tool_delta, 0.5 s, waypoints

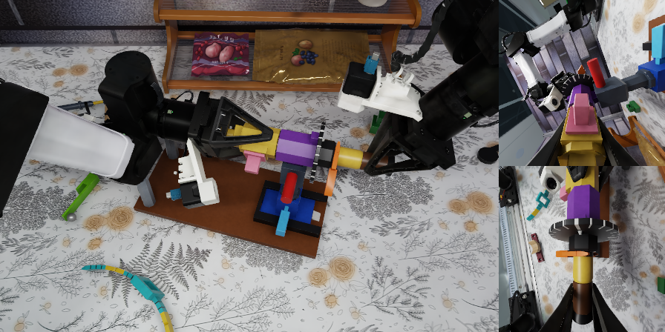R 169 412 312, -51 86 -1, 25 16 96, 24. L 23 418 353, 97 -2 -26, 11 92 37, 38. Camera 590, 1 81 59, 100 -1 0

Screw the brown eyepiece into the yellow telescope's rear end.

R499500500500500500491 L500500501500500501489
